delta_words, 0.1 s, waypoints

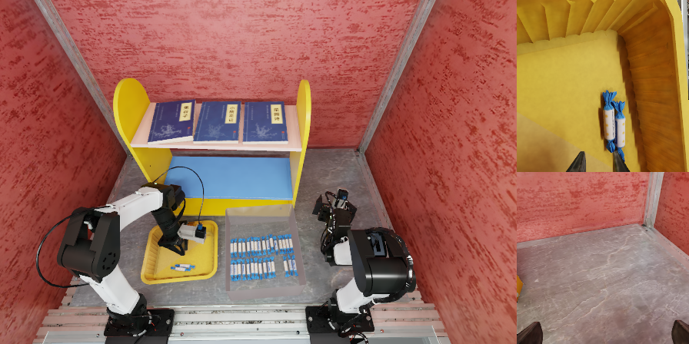R 275 772 494, 20 23 95, 98 5 -22, 93. L -266 817 320, 24 89 -38, -12 -36 -92, 20. Camera 887, -1 77 63, 100 1 0

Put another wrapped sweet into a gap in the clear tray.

R right 0 tipaway 0 L left 5 near 8 tipnear 2 open 1
